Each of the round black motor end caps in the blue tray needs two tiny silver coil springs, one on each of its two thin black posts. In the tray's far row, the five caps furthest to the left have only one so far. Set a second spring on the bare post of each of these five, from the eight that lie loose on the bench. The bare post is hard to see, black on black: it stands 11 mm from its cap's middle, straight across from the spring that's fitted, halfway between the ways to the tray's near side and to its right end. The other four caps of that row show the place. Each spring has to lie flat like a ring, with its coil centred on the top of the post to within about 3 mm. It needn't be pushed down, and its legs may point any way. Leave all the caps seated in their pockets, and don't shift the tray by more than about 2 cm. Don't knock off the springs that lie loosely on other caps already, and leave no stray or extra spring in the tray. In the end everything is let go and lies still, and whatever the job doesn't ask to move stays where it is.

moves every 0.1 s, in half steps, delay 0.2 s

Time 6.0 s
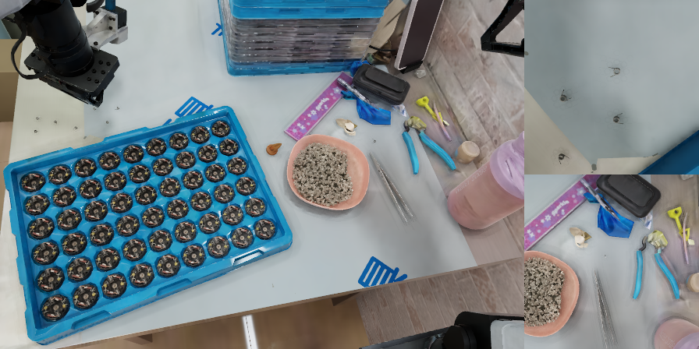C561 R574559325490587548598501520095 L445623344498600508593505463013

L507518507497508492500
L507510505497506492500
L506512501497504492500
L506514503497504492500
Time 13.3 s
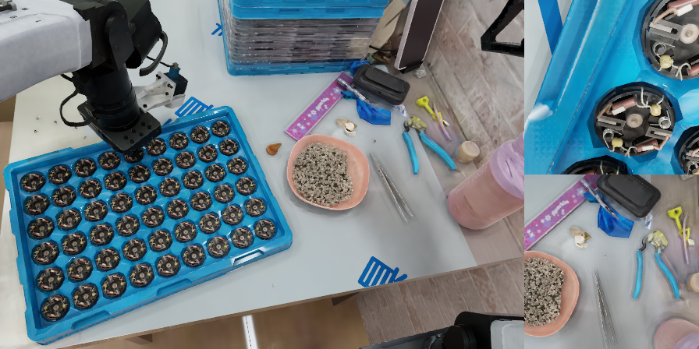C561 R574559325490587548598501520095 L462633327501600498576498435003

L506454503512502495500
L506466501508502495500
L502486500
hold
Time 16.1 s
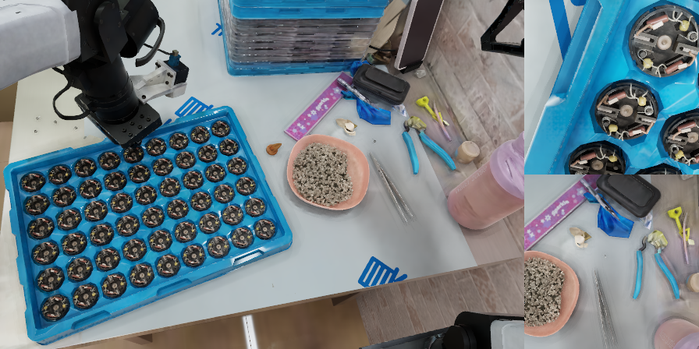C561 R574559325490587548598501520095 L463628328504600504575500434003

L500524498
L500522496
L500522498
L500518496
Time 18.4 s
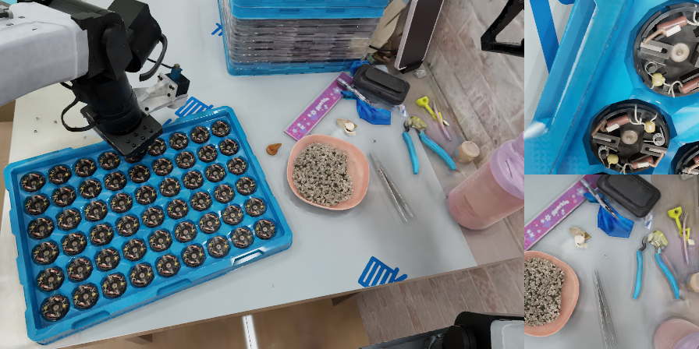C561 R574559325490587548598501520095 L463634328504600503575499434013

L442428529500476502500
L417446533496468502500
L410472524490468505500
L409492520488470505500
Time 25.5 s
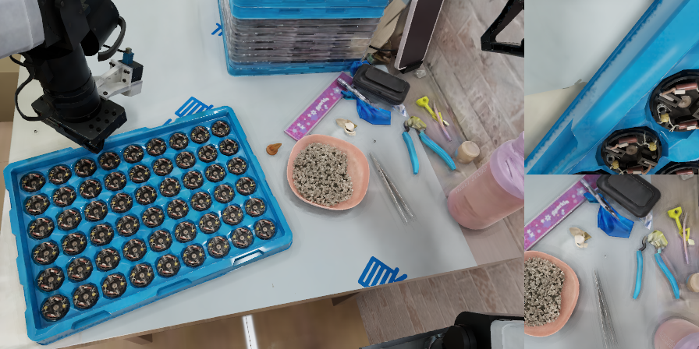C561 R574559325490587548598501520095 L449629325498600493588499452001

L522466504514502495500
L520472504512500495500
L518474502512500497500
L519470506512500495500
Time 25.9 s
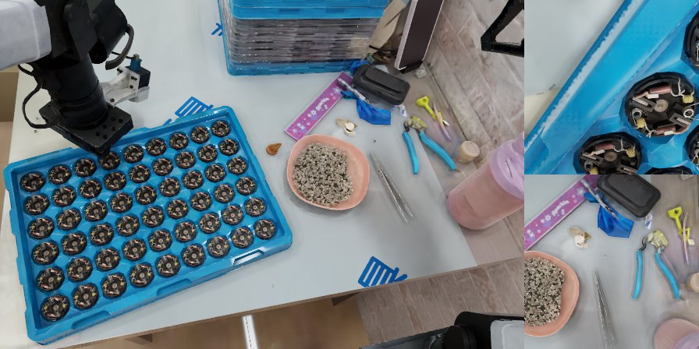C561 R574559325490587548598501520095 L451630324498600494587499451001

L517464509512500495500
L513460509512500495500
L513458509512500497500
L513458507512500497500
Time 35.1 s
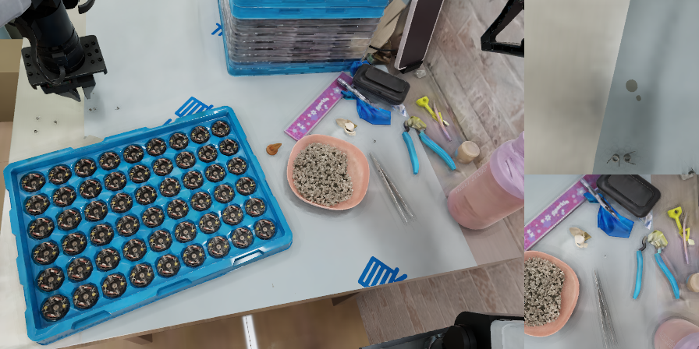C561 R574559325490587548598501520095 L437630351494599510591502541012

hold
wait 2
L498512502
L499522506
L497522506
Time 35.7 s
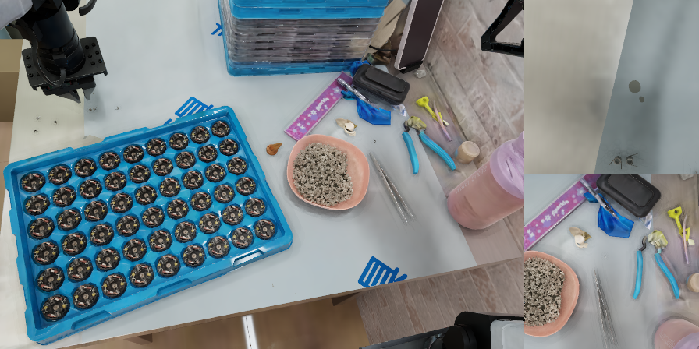C561 R574559325490587548598501520095 L437630351493599510591502541012

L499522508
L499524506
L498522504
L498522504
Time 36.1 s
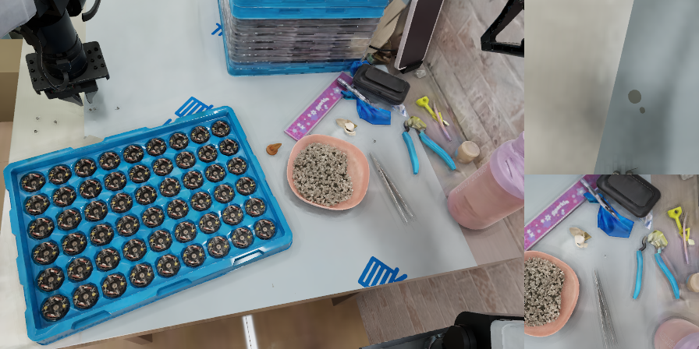C561 R574559325490587548598501520095 L437633351493599510591502541012

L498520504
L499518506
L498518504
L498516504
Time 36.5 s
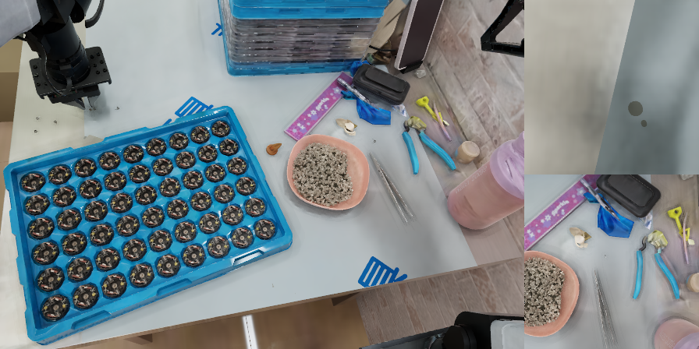C561 R574559325490587548598501520095 L437636351493599510591502541012

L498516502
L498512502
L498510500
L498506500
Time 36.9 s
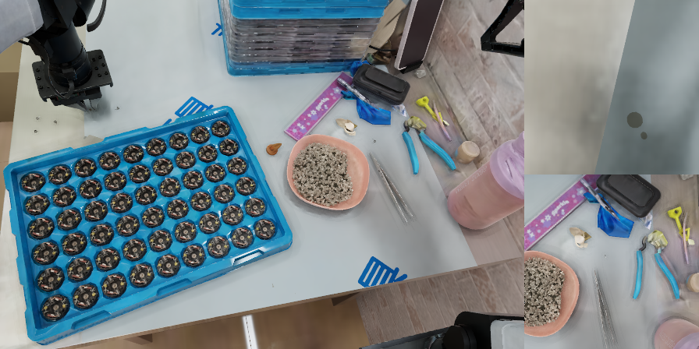C561 R574559325490587548598501520095 L437638352493599510591502541012

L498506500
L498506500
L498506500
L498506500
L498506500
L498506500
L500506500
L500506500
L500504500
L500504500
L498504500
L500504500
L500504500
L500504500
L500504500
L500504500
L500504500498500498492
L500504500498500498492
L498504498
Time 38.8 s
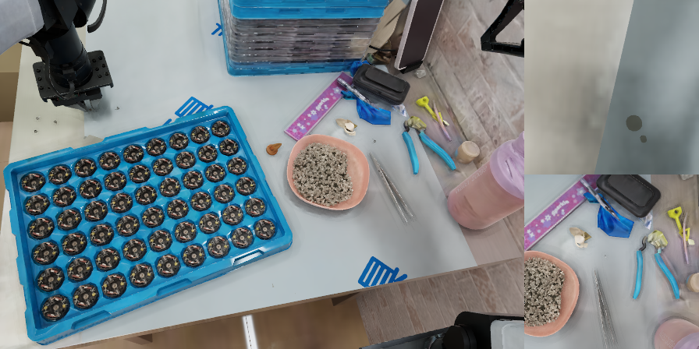C561 R574559325490587548598501520095 L437638352494599511591501541010

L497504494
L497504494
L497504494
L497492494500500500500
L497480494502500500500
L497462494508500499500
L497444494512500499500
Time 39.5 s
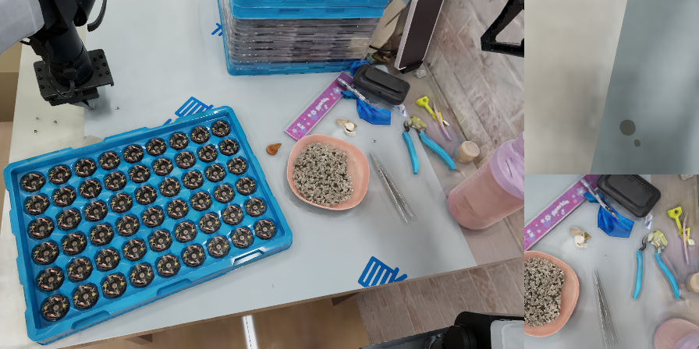C561 R574559325490587548598501520095 L438638353494599511591501541001

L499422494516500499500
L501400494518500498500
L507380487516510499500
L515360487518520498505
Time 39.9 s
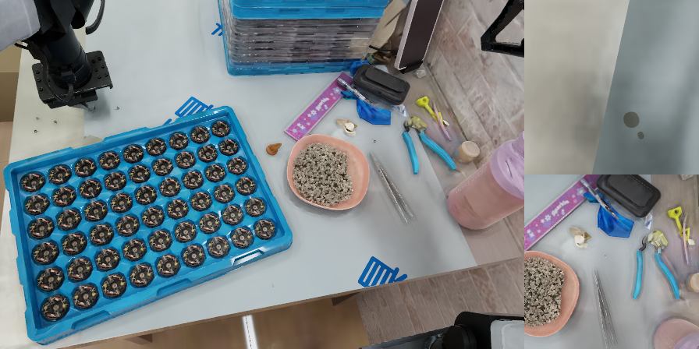C561 R574559325490587548598501520095 L437638351494599513591500540001

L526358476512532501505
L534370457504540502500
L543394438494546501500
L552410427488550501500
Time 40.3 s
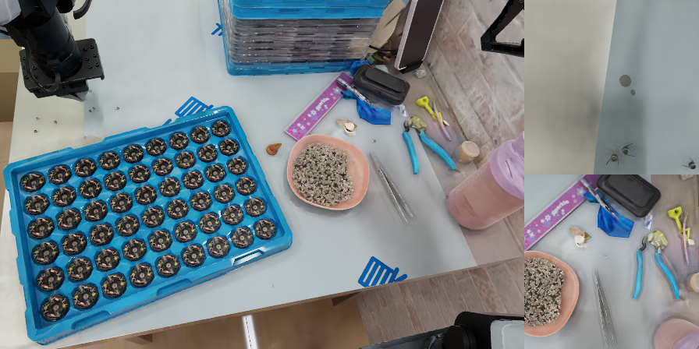C561 R574559325490587548598501520095 L438628350495599516594499533001

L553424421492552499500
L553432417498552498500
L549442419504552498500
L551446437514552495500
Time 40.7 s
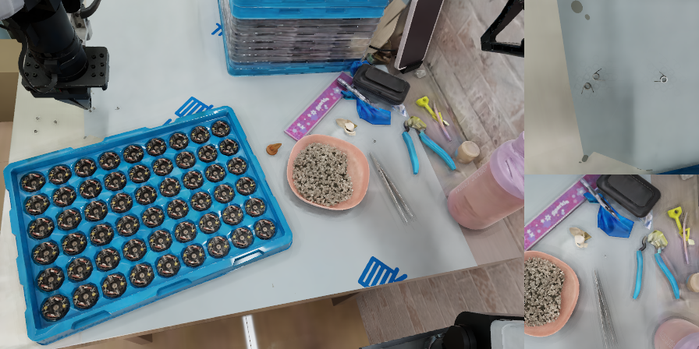C561 R574559325490587548598501520095 L443624340497600507599503510001

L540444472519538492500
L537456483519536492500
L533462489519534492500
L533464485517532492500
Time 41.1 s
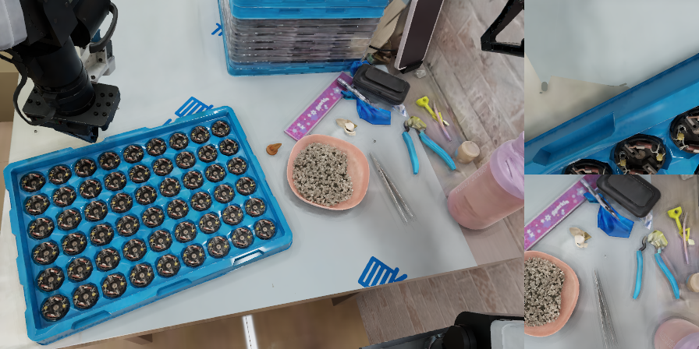C561 R574559325490587548598501520095 L448625328498600503599502487001

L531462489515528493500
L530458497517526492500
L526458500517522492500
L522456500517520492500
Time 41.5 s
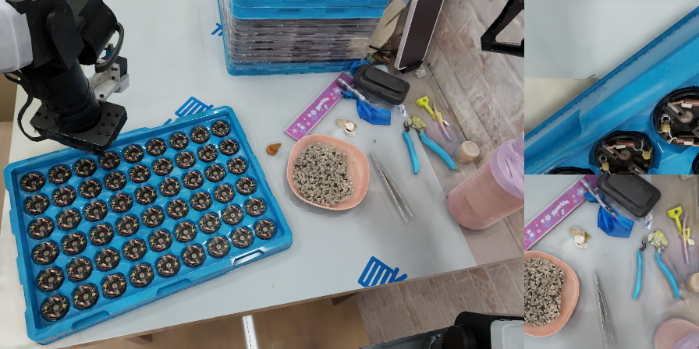C561 R574559325490587548598501520095 L450629324499600503597501474001

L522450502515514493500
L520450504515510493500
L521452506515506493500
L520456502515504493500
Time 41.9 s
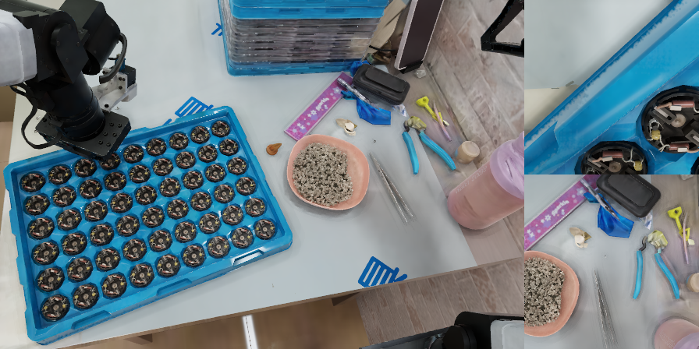C561 R574559325490587548598501520095 L451632324500600504594501467001

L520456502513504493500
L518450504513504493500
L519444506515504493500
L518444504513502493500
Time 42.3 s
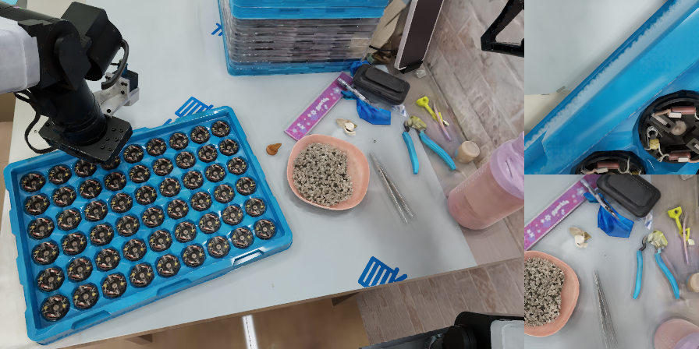C561 R574559325490587548598501520095 L451634323501600505594501466001

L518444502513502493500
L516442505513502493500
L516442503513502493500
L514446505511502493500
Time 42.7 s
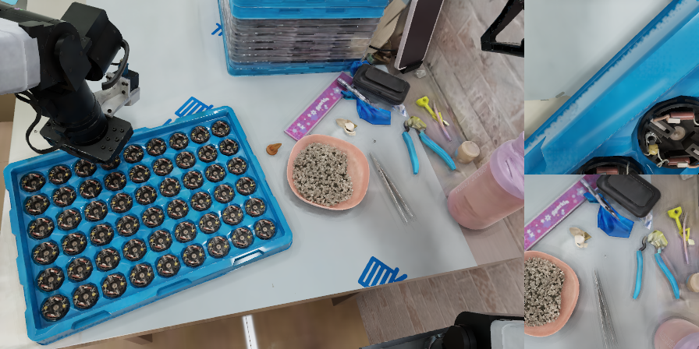C561 R574559325490587548598501520095 L452634323501600506594501466001

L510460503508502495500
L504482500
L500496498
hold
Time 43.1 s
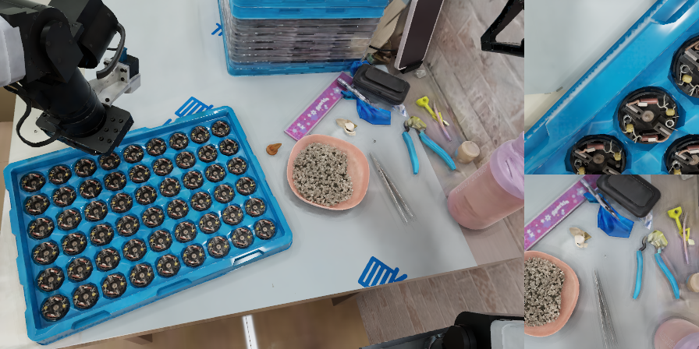C561 R574559325490587548598501520095 L454627324504599511593500465001

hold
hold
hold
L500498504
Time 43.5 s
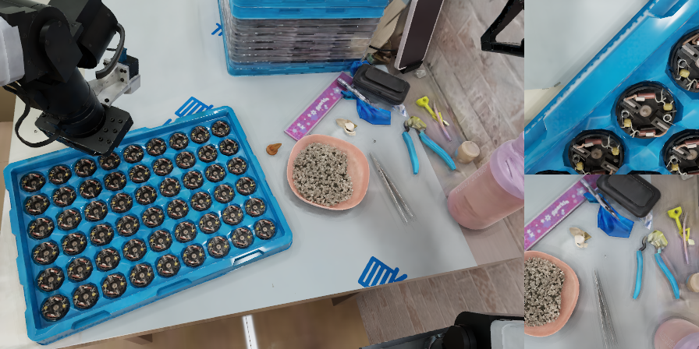C561 R574559325490587548598501520095 L454627324504599510593500464001

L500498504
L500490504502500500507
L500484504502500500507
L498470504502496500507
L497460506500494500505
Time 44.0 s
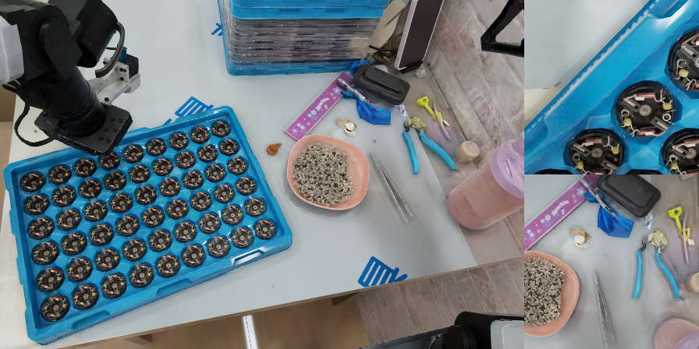C561 R574559325490587548598501520095 L454626324504599511593500464004

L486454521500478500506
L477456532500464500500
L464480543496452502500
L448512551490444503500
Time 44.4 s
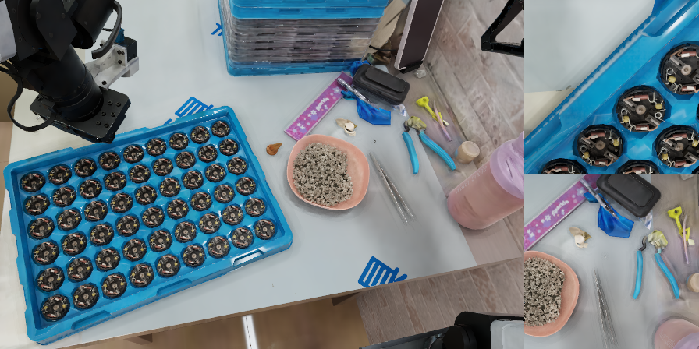C561 R574559325490587548598501520095 L455619327505599514594500467012

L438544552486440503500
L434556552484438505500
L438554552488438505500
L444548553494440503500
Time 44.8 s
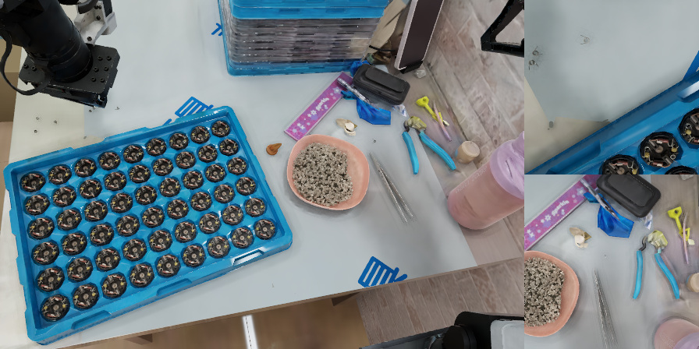C561 R574559325490587548598501520095 L450614337504599517599498489012

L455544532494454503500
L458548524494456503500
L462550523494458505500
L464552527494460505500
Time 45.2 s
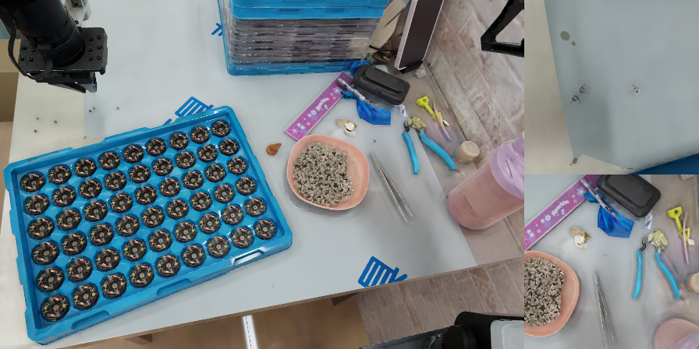C561 R574559325490587548598501520095 L444617346501599517599497513012

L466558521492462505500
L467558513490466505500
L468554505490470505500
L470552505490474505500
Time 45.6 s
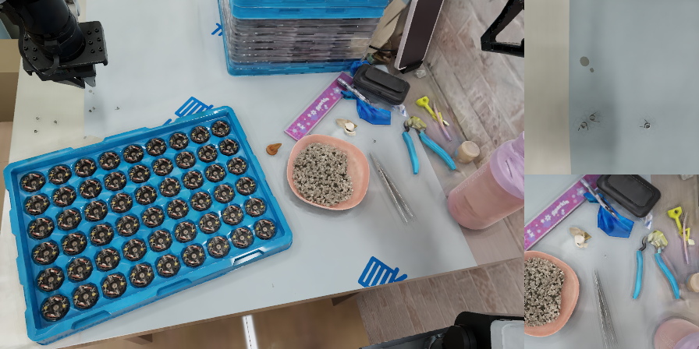C561 R574559325490587548598501520095 L442621350499598518596496528012

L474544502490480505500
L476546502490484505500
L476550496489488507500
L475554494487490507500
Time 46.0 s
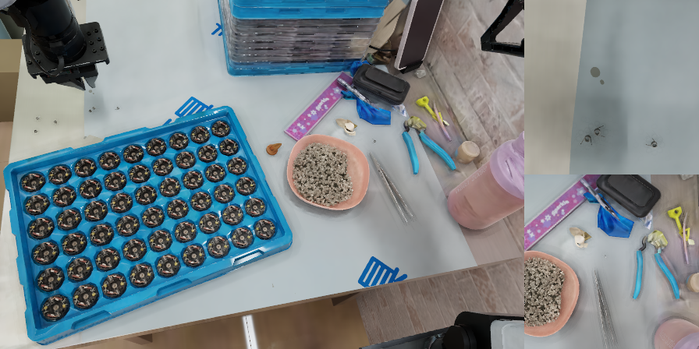C561 R574559325490587548598501520095 L441623352498599516593496536012

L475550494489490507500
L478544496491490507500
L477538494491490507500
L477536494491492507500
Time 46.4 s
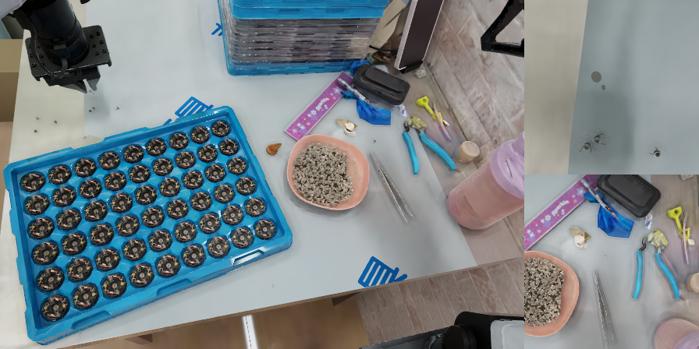C561 R574559325490587548598501520095 L441625352497599514593497537012

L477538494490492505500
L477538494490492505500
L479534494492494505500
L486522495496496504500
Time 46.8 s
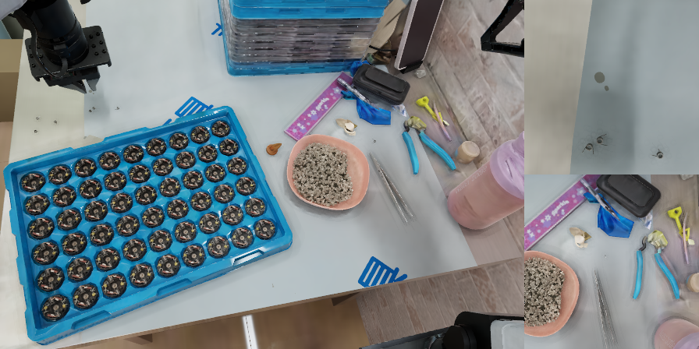C561 R574559325490587548598501520095 L440626352497599513592498538012

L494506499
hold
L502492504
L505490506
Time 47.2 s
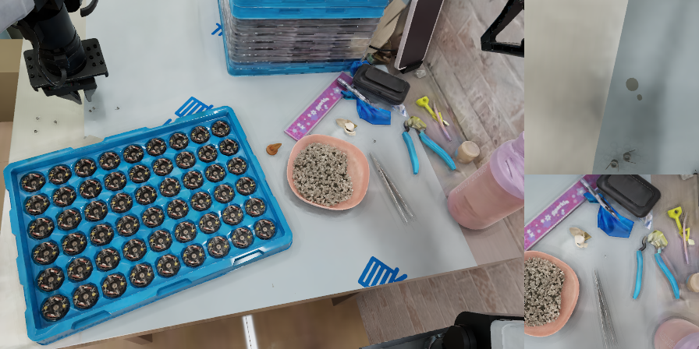C561 R574559325490587548598501520095 L437631350494599508591502540012

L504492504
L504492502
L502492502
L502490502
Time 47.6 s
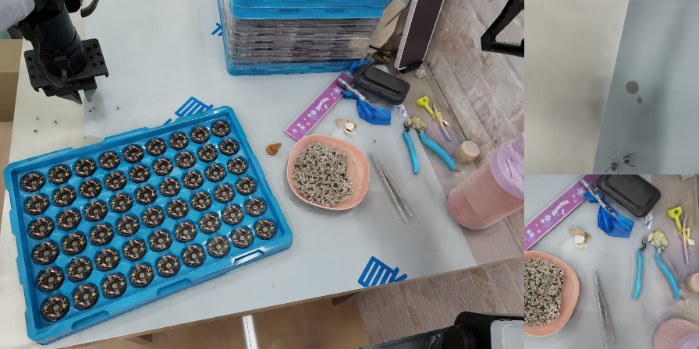C561 R574559325490587548598501520095 L437631351494599509591502540012

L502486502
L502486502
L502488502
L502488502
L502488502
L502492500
